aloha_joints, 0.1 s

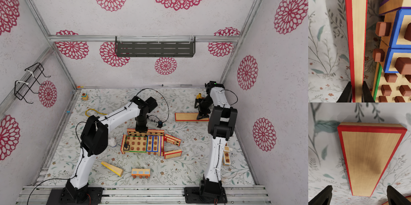R joints -11 139 122 -75 -16 79, 467 -341 50, 5 28 -96, -100 -1 -5, 86. L joints -41 130 113 -73 0 51, 330 12 67, 1 0 -100, -100 5 -1, 16. Camera -130 -65 890, 63 1 -77, 0 -100 -1
[-0.718, 2.273, 1.971, -1.271, 0.000, 0.895, 0.17, -0.184, 2.424, 2.136, -1.303, -0.284, 1.373, 0.94]

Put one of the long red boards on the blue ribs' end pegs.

[-0.716, 2.273, 1.972, -1.277, 0.001, 0.897, 0.00, -0.192, 2.437, 2.152, -1.345, -0.257, 1.384, 0.95]
